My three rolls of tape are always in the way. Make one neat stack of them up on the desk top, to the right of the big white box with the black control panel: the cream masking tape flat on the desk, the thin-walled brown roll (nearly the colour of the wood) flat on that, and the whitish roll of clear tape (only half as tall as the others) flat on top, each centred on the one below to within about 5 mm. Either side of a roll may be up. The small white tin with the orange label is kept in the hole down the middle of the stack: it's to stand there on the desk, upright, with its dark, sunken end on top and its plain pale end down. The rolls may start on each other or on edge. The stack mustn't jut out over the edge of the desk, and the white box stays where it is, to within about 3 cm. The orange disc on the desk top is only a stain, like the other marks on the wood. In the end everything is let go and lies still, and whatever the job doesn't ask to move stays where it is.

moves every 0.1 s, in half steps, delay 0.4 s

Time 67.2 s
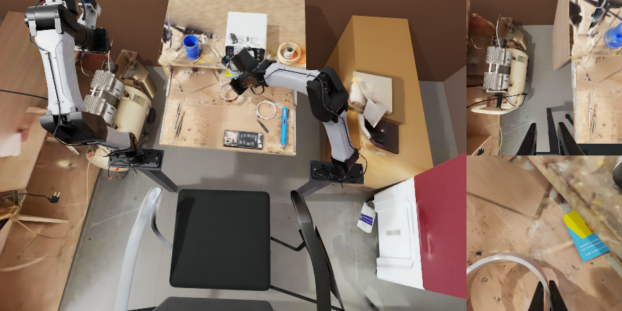C572 R505736406463585537568498573007 L400671397503588547600500494022

R602442509494506497494
R588450507494506499494
R558462499
R557456507496506502494
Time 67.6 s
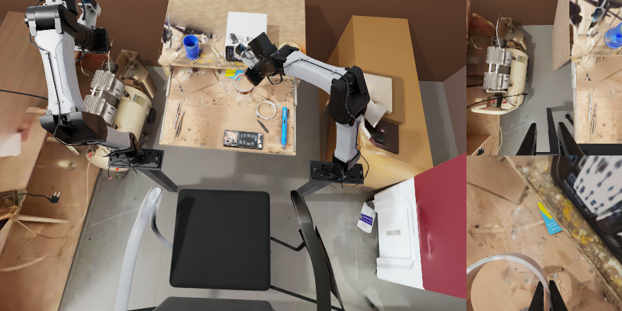C572 R519720406466587536566495575007 L400671397503588547600500494023

R558450515499510506494
R568440526501514508494
R554436525505512509494
R552440530505512509494
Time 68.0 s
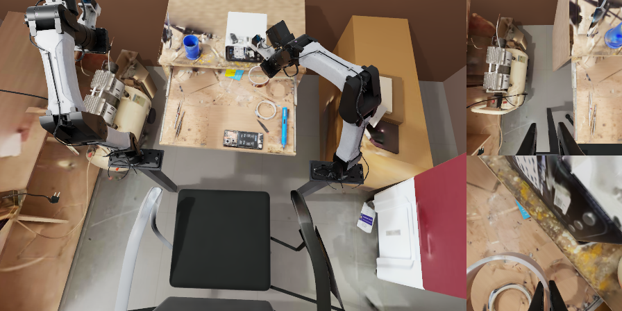C572 R535715410470589534570496571007 L400671397503588547600500494023

R554450531505514507494
R564458540503518508494
R573468549503524508494
R574474555503528508494
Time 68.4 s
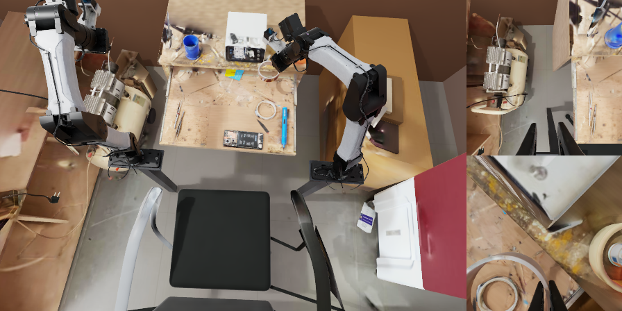C572 R546713415473590535576498565007 L400671397503588547600500494023

R568486556501528508494
R543494539499520506494
R540500541501524506494
R538498544503524506494
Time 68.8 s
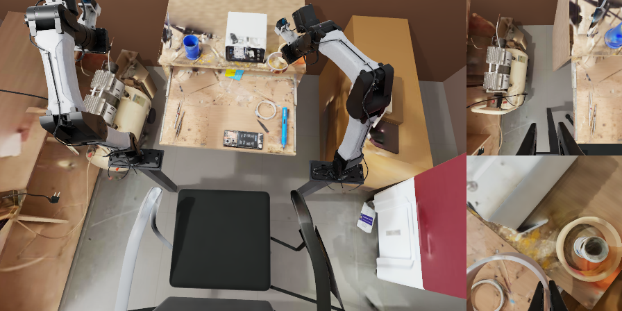C572 R554709421474589538581498559007 L400671397503588547600500494023

R539494552507528507494
R541490553509528505494
R533492550509526505494
R522494546510520503494
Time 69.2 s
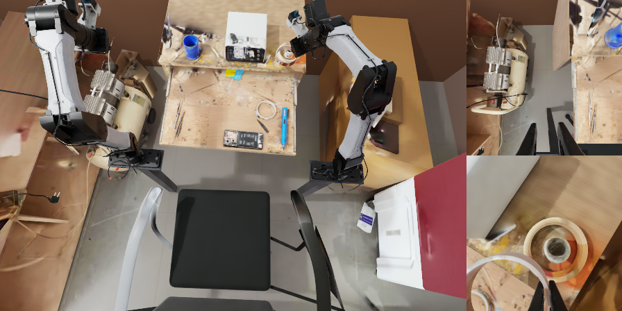C572 R564709428478588542588500548007 L400671397503588547600500494023

R515496540510518503494
R514496534508516503494
R516492534508516503494
R516492534508516503494
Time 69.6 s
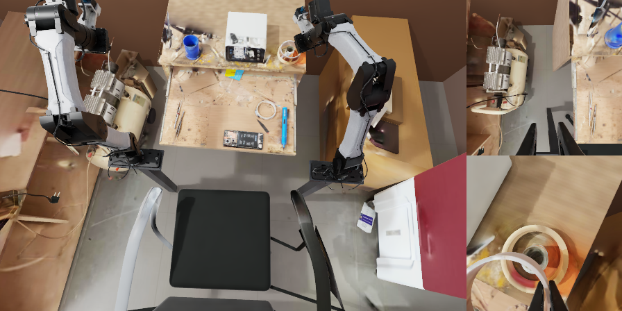C572 R569710434481588544592500539007 L400671397503588547600500494023

R516490534508516501494
R516490532508514501494
R511490527508512501494
R511488521508510501494
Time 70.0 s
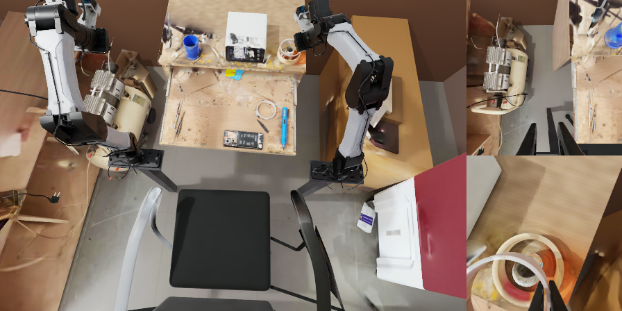C572 R570712437482587547594501534007 L400671397503588547600500494023

R510486517508508501494
R510488515506508501494
R508488513506508501494
R509488511504508501494
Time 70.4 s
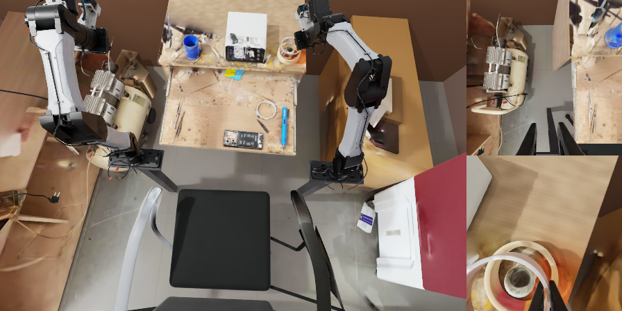C572 R571713440484586548595500531007 L400671397503588547600500494023

R507490511504506501494
R505490507
R503492506
R501494504
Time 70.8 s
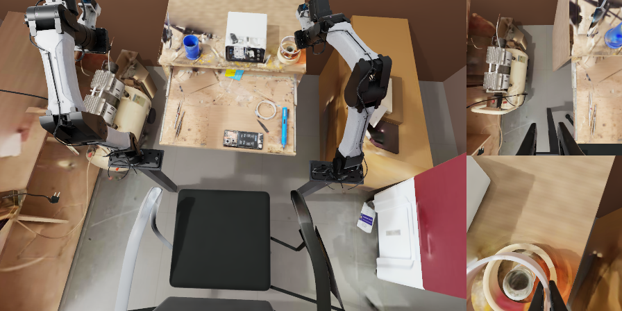C572 R571713441485586550596500529007 L400671397503588547600500494023

R498496502
R498496500
hold
hold
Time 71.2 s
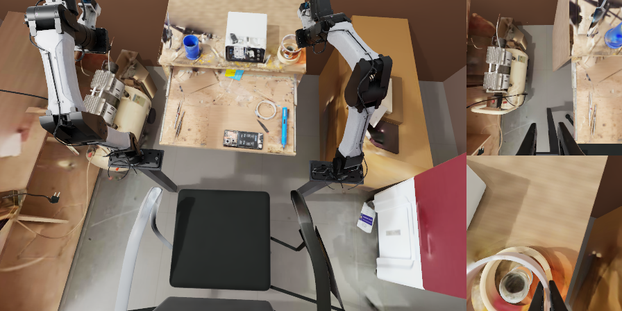C572 R573712442486585551596500527007 L400671397503588547600500494023

hold
R498512496498498498494
R496522497496498497494
R495528495493498495494
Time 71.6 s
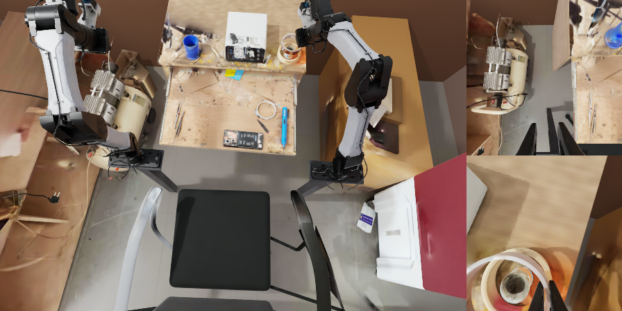C572 R572711442486585551596500527007 L400671397503588547600500494023

R495530495493498495494
R495532495493498495494
R497528494495498495494
R497528494496498497494
R497530494494498497494
R497536492494498497494
R497534492494498497494
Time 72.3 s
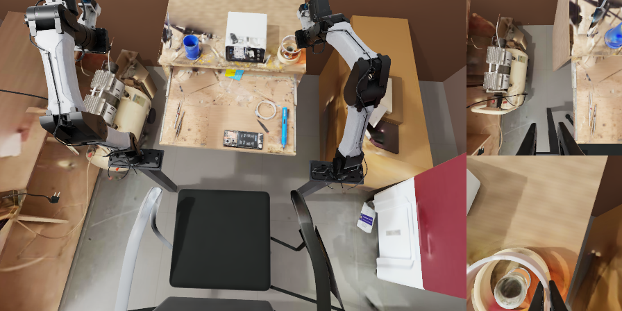C572 R573714442487586550596499526007 L400671397503588547600500494023

R497528492494498497494
R497524490494498497494
R497524490494498497494
R497522490494498497494
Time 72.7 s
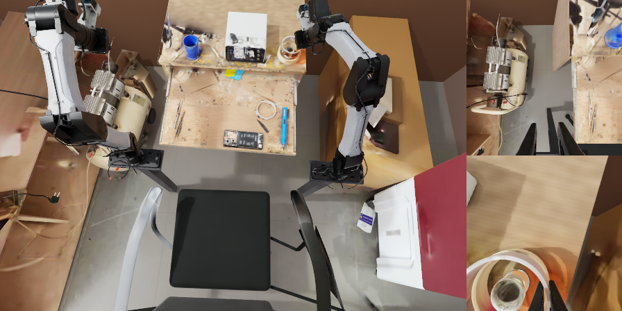C572 R573715443488586550597499526007 L400671397503588547600500494023

R497520490496498497494
R497518490496498499494
R497516490
R495508493
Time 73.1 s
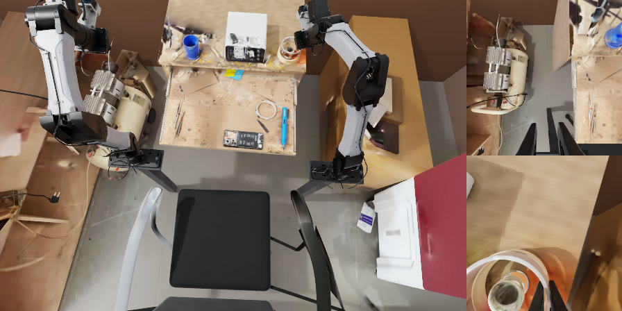C572 R573716443488586550597498526007 L400671397503588547600500494023

R496504497
R496504497
R496504497
R496504497
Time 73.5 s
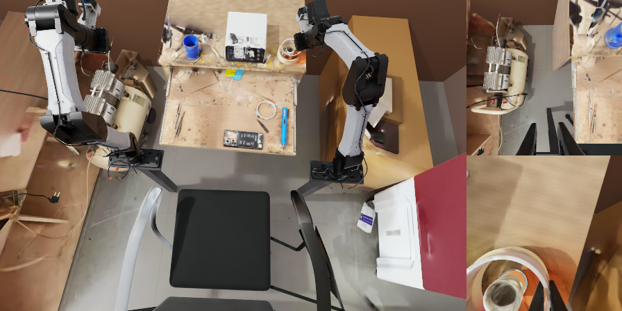C572 R573718442489587548597498526007 L400671397503588547600500494023

R496504497
R496504497
R498504496
R498504496
R498504498
R498504498
R498504498
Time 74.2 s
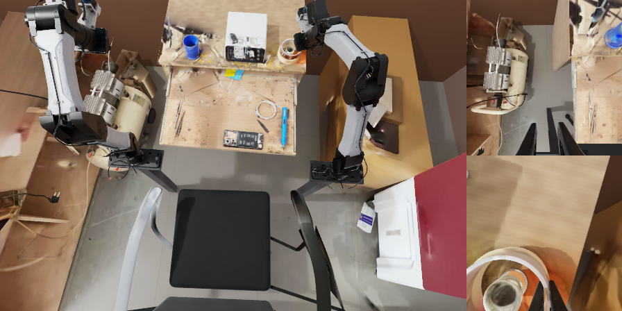C572 R573718442489587549597498526007 L400671397503588547600500494023

R498504498
R498504498
R498504498
R498504498
R498504498
R498478498504498501494
R498452498508498503494
R499450496508498503494
R499448496508500503494
R502444498510500503494
R506440499510502503494
R506440499511502505494
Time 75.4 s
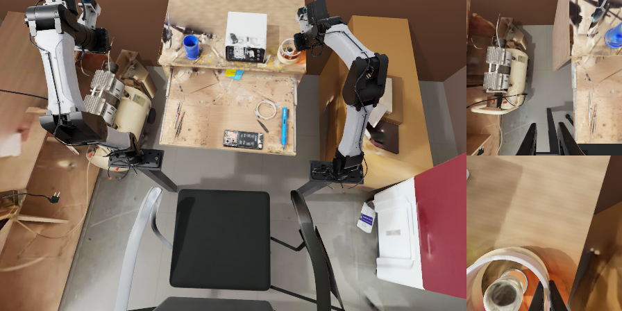C572 R573718442489587549596497526007 L400671397503588547600500494023

R504440498511502505494
R504450499508502503494
R506458501506502503494
R508468503506502503494
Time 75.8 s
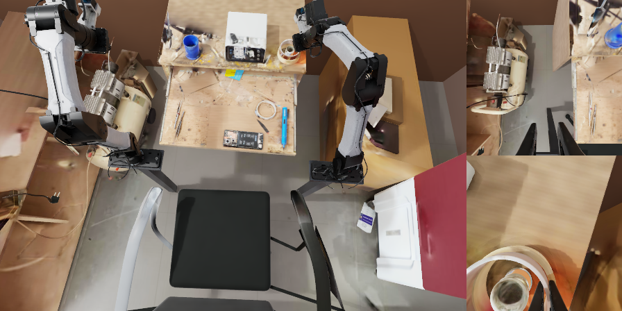C572 R572718441489587548596497527007 L400671397503588547600500494023

R510474503504504503494
R510480503
R510486503502504502494
R510492503
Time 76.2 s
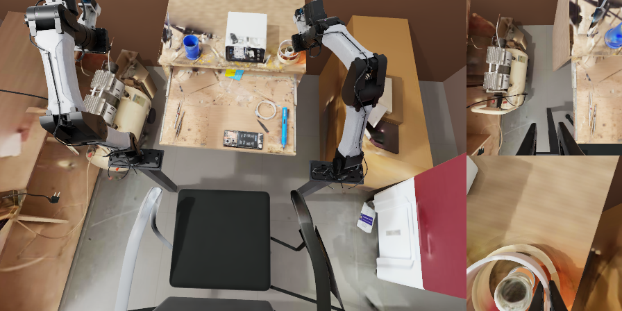C572 R571718441489587548596497528007 L400671397503588547600500494023

R510498503500504502494
R510504503498504500494
R510504503
R510504503
R510504503
R510504503
R510502503
R510504503
R510504503
R508502503
R508502503
R506502503
R506502503
hold
R502500502
R500496502
R500494502
R500492502
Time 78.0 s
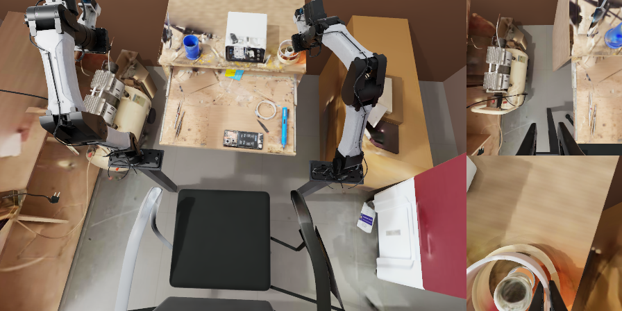C572 R571718441489587547596497528007 L400671397503588547600500494023

R504490503
R506488503
R509488505
R511488509
R509486507
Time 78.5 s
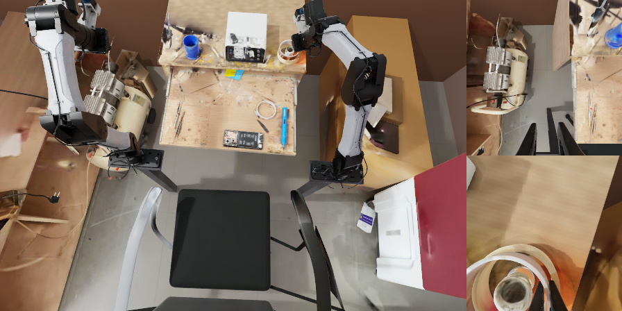C572 R571718441489588547596497527007 L400671397503588547600500494023

R509486507
R509486507
R509486507
R509486507
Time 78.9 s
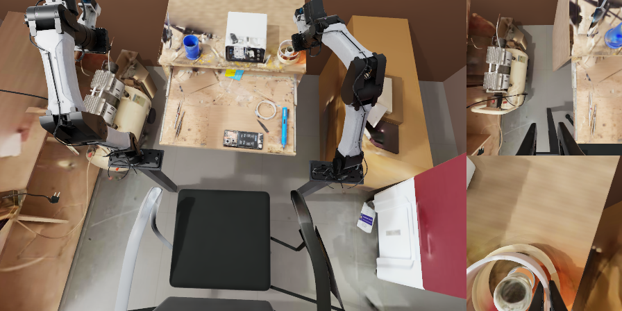C572 R571718441489588546596498527007 L400671397503588547600500494023

R509486507
R507488507
R507488505
R505488505
R502488504
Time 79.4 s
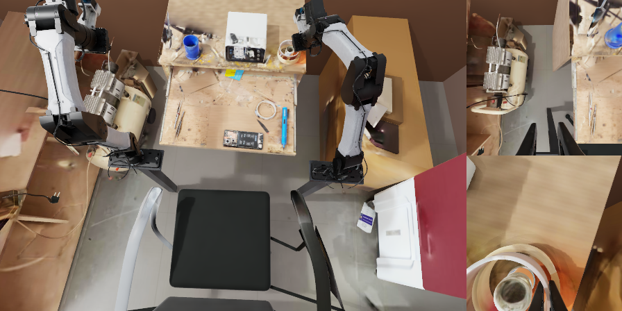C572 R571718441488588545596499528007 L400671397503588547600500494023

R501488504
R501488504
R501488504
R498490502
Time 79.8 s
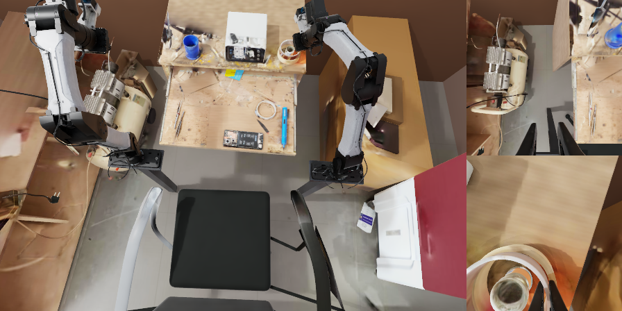C572 R572718441488588546596499527007 L400671397503588547600500494023

R494490501
R494490501
R494490501
R494492501
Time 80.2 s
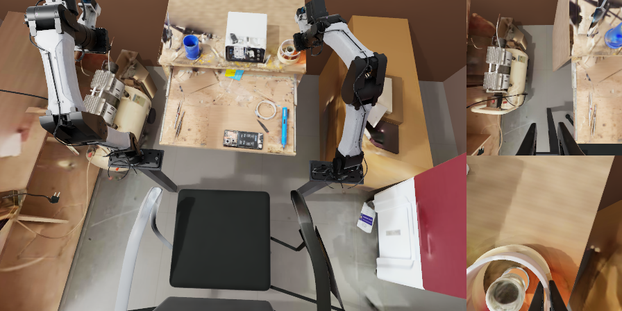C572 R573718441489588546596497527007 L400671397503588547600500494023

R494492501
R494492501
R496492501
R496492501
R498494500
R498494500
R498494500
R498494500
R500494500
R500494500
R500496500
R500496500
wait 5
R500504498
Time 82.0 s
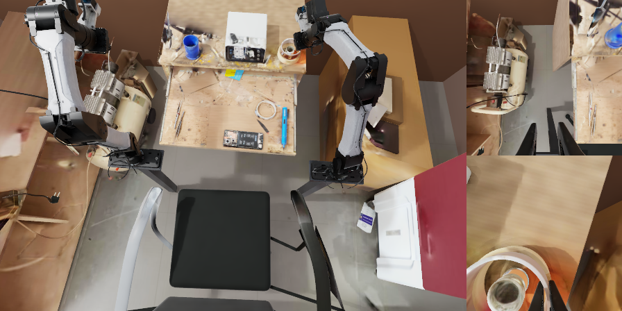C572 R573717442489588547596497527007 L400671397503588547600500494023

R498508498
R498510498
R499514496
R501516494
R501516494
R501514494
R501512494
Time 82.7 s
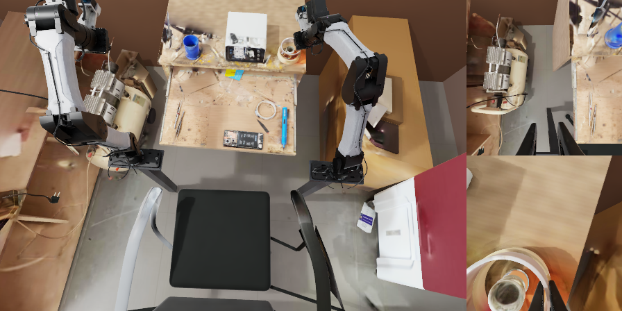C572 R573717442489587548596497527007 L400671397503588547600500494023

R501512494
R501512494
R501512494
R501508496
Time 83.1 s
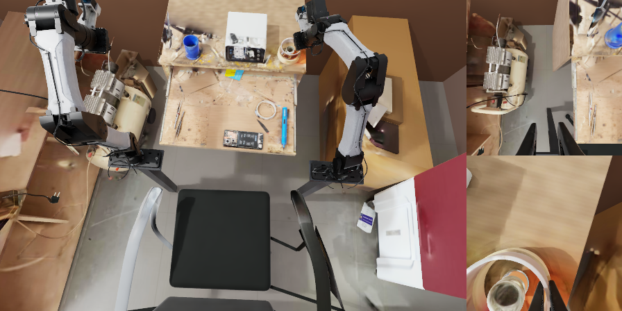C572 R573717442489587548596497527007 L400671397503588547600500494023

R499506496
R501506496
R501506496
R502506498
R499506496
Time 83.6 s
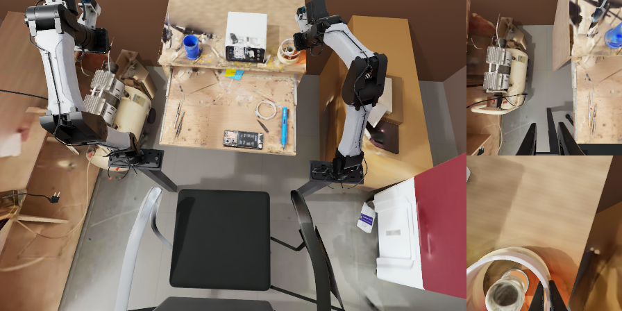C572 R573718442489587548596497527007 L400671397503588547600500494023

R499506496
R500506498
R502506498
R502506498
R500506498
R500504498498500500518
R500504498498500500518
R500504498498500500514
hold
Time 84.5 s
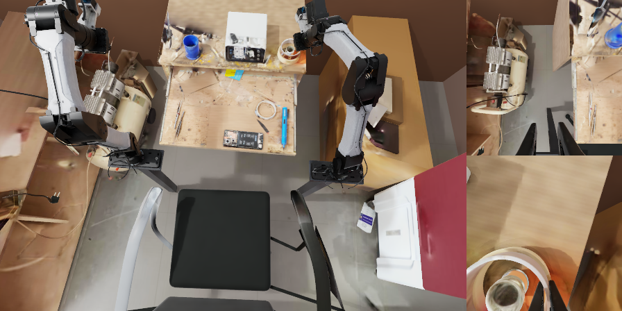C572 R573718442489587548596497527007 L400671397503588547600500494023

hold
hold
R501476504506500501500
R500450502512500502500
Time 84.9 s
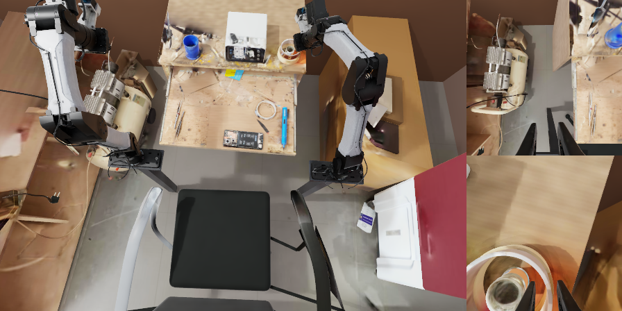C572 R573718441489588547596498527024 L400671397503588547600500494023

R500440500515500504500
R501428496515500504500
R503422494515500504500
R503424490512500502500
R488426469512492502500
R474422451512486502500
R463440432510478501500
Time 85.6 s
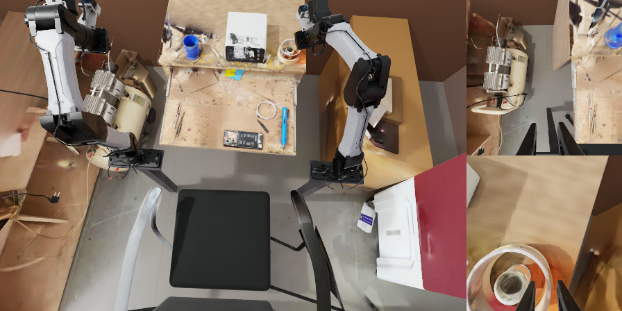C572 R573713441488586550596498527024 L400671397503588547600500494023

R448462422508470499500
R446486422506466497500
R448504426506466497500
R453506431508466499500
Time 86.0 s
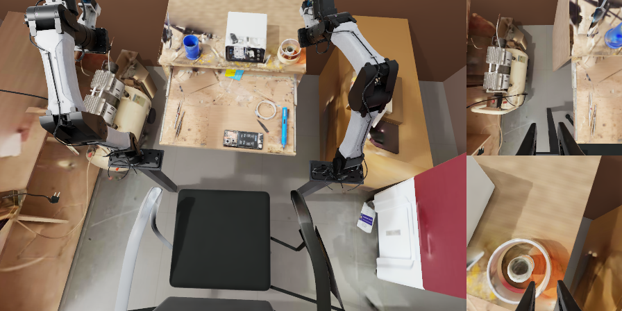C572 R572704436486584553596498529024 L400671397503588547600500494023

R453504433508466501500
R454504435510466501500
R454508437510466501500
R455516435510466501500
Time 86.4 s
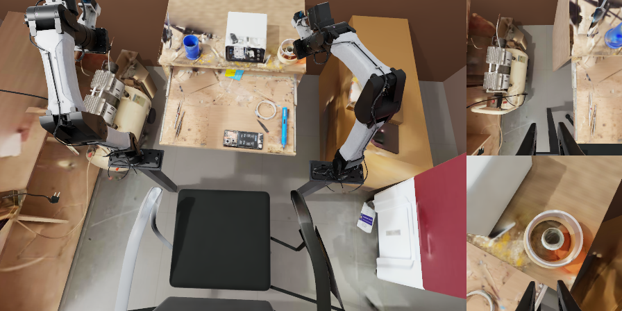C572 R565705422479585549590497543024 L400671397503588547600500494023

R467504460510474503500
R471508461508476503500
R469512460508474503500
R466526442506470501500
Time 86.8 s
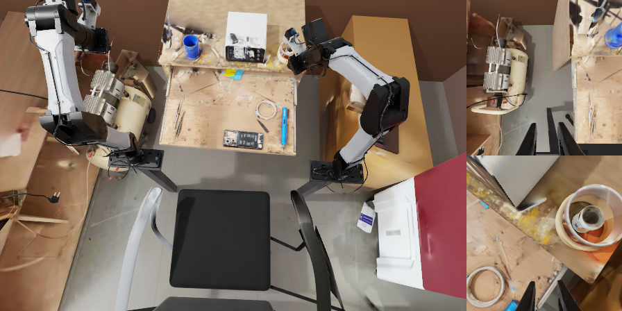C572 R559710409473586544582496557024 L400671397503588547600500494023

R470514457506476503500
R471516461508476503500
R473518463509478505500
R472528455506476503500
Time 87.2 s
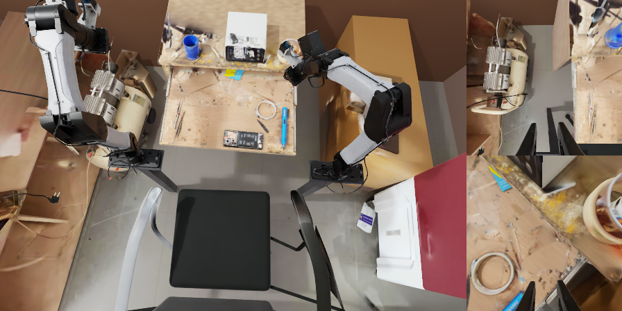C572 R557714402469586541576496565024 L400671397503588547600500494023

R476516469506480503500
R478512487506484503500
R479512497506488503500
R481518494502490502500
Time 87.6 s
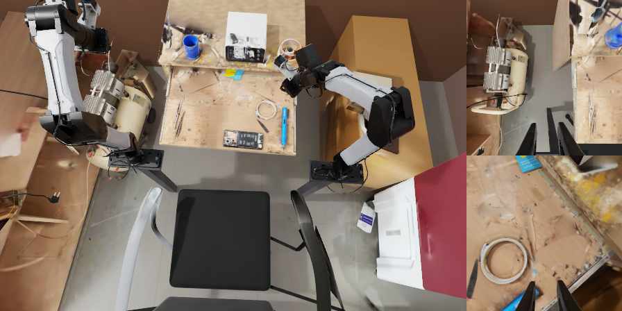C572 R554722392466587535567497574024 L400671397503588547600500494023

R483524492500492500500
R483526494500492500500
R487526494498492500500
R487524496498494500500
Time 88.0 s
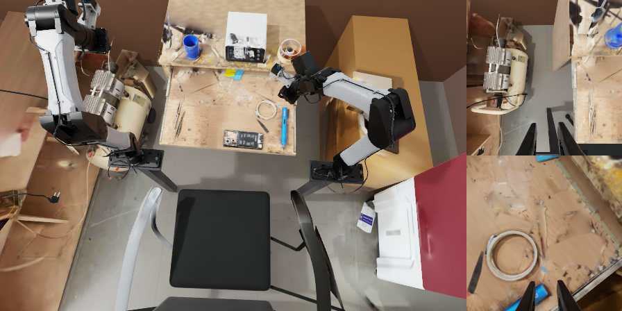C572 R552725389464587532562497578024 L400671397503588547600500494023

R487522496500494500500
R487524494500494500500
R489522493498494500500
R492514497
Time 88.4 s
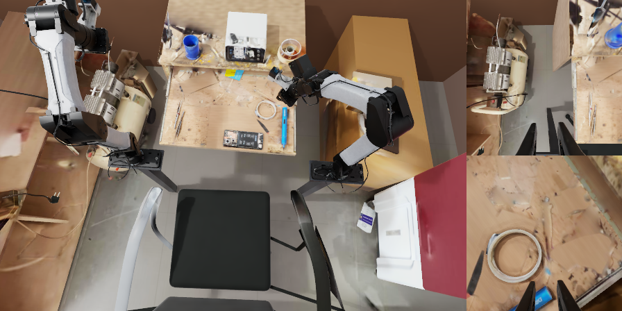C572 R551728388464588530560497580024 L400671397503588547600500494023

R492508499
R492506501
R492504501
R492506501
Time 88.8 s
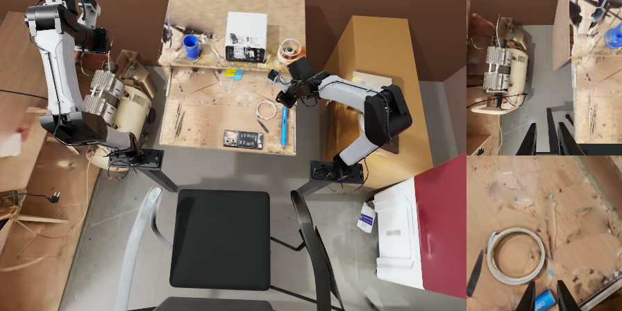C572 R550731387464589529559498580024 L400671397503588547600500494023

R494504499
R494502499
R496502499
hold
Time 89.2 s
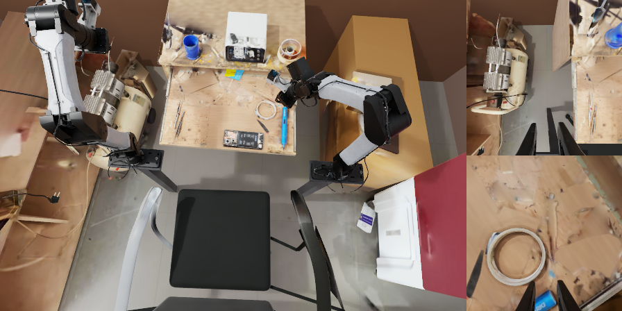C572 R550731387464589529559498581024 L400671397503588547600500494023

hold
hold
hold
hold
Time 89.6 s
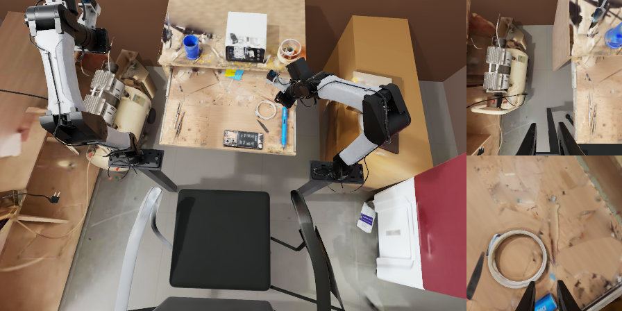C572 R549732387463588529558498582024 L400671397503588547600500494023

R495522505498500496500
R489542507
R489540509498500496500
R488534514500500498500
R488522518502500498500
R486522518
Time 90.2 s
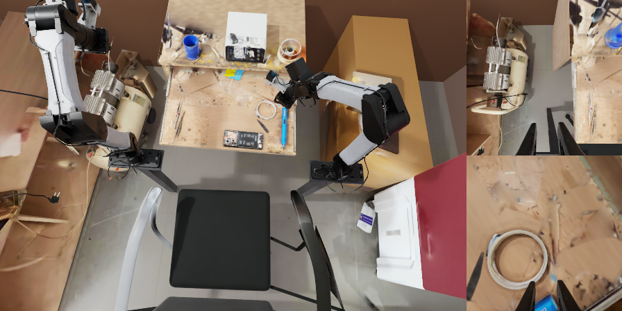C572 R548734387463589527557499582024 L400671397503588547600500494023

R486516518502502500500
R487508522
R487502524504502501500
R491496521
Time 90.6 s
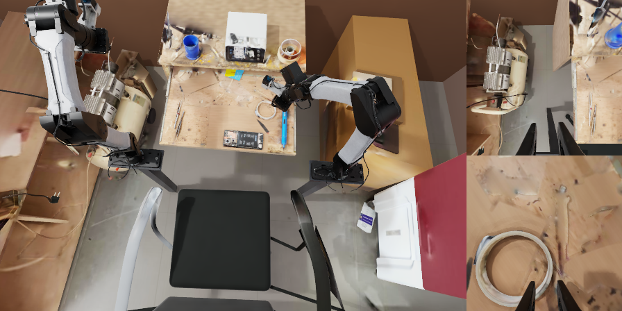C572 R547741387465591524556500583024 L400671397503588547600500494023

R489496522
R489496522
R487500522504502499500
R488498520
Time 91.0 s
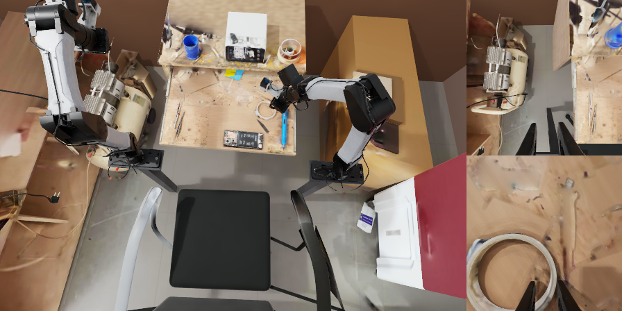C572 R546745387466591522556501583024 L400671397503588547600500494023

R492496515
R497498510
R499498510
R499498510
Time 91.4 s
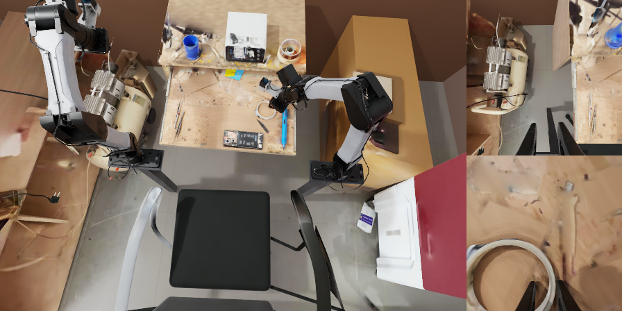C572 R545746388465591523556501583024 L400671397503588547600500494023

R499498510
R501498510
R503498508
R502498504
R502498502
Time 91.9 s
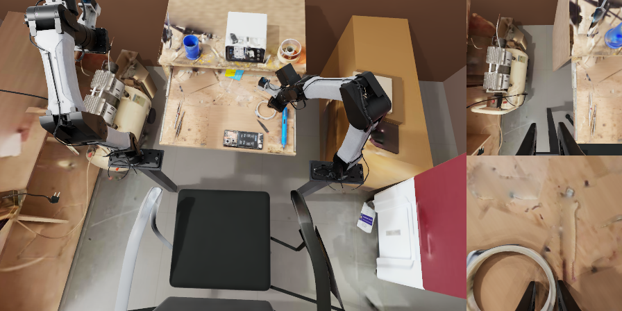C572 R544746389465591523555500583024 L400671397503588547600500494023

hold
hold
hold
hold
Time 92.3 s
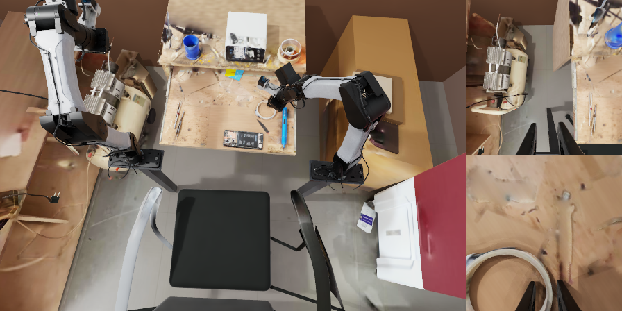C572 R544746390466591524556499583024 L400671397503588547600500494023

R500498500500500502477
R500498500500500502477
R500498500500500502492
R500498500500500502494
